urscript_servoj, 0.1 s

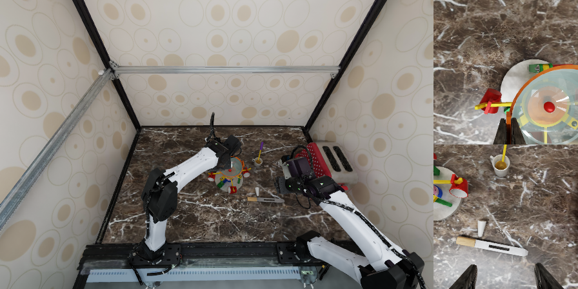R joints 21 57 52 -53 8 12, 242 -234 175, 52 7 -85, 13 -99 0, 60. L joints -43 111 98 -60 -18 -46, 350 43 150, 41 4 -91, 9 -100 0, 4. Camera -120 66 885, 63 -2 -77, -2 -100 1
servoj([0.3625, 0.9915, 0.9017, -0.9334, 0.1323, 0.2045]) # right
rq_move(90) # right
servoj([-0.7539, 1.9310, 1.7073, -1.0524, -0.3124, -0.8022]) # left
rq_move(244) # left

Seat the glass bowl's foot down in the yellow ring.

servoj([-0.7528, 1.9393, 1.7139, -1.0595, -0.3147, -0.8007]) # left
rq_move(197) # left
